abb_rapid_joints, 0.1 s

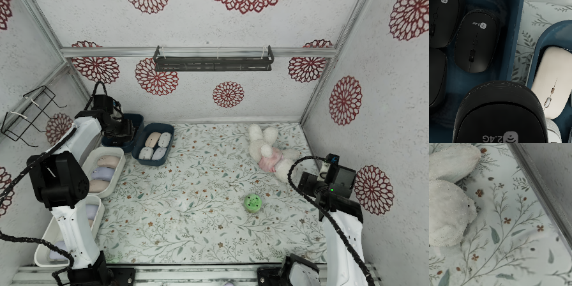R joints -26 57 42 -34 -1 -1, 269 -428 177, 64 -29 -71, -40 -92 1, 84. L joints 5 126 113 -45 2 -3, 552 343 150, 54 0 -84, 10 -99 7, 59. Camera -59 -62 796, 64 0 -77, -1 -100 0
T_ROB_R: MoveAbsJ [-25.9,57.3,42.4,-33.7,-0.9,-1.4], vmax, fine, tool0;
T_ROB_R: g_MoveTo 84.1;
T_ROB_L: MoveAbsJ [5.2,125.9,113.0,-45.0,2.0,-3.0], vmax, fine, tool0;
T_ROB_L: g_MoveTo 58.9;

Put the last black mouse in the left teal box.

T_ROB_R: g_MoveTo 85.0;
T_ROB_L: MoveAbsJ [11.3,136.3,129.7,-51.6,10.6,9.2], vmax, fine, tool0;
T_ROB_L: g_MoveTo 45.2;
